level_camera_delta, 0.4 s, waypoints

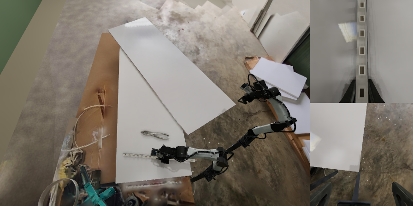R 739 1081 720, -30 88 38, 78 0 62, 94. L 24 1189 261, -62 78 5, 8 0 100, 19. Camera 1402, 0 85 52, 100 0 0

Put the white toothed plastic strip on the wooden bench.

R500500500 L500440460500500499481
